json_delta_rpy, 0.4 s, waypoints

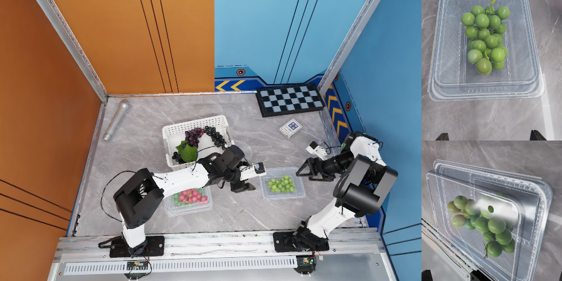R 224 -346 107, -4 67 -74, 4 -74 -67, 95. L 212 -135 107, 0 -73 -68, -100 -1 1, 60. Camera -107 22 976, 50 0 -86, -3 -100 -1

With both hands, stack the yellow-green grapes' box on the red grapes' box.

{"right": {"position": {"x": 2.9, "y": 6.2, "z": -24.1}, "rotation": {"roll": -0.5, "pitch": 0.0, "yaw": -0.6}}, "left": {"position": {"x": 5.9, "y": -13.5, "z": -48.1}, "rotation": {"roll": 0.0, "pitch": -0.1, "yaw": 1.4}}}
